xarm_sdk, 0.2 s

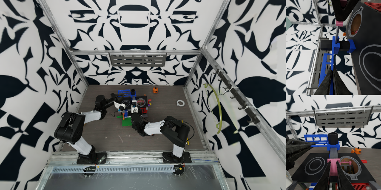R 339 8 213, 99 12 -1, 12 -99 -2, 14. L 411 101 224, 61 -79 -2, -1 2 -100, 5. Camera -129 -46 891, 63 -2 -77, -1 -100 1
right.set_servo_cartesian([338.7, 8.0, 213.1, -116.3, -88.9, -57.0])
right.set_gripper_position(127)
left.set_servo_cartesian([411.2, 100.6, 224.1, -91.4, 0.0, -142.3])
left.set_gripper_position(45)

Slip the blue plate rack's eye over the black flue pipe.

right.set_servo_cartesian([338.7, 8.0, 213.2, -115.4, -88.9, -57.8])
right.set_gripper_position(0)
left.set_servo_cartesian([411.2, 100.6, 224.5, -90.2, -0.5, -142.3])
left.set_gripper_position(0)
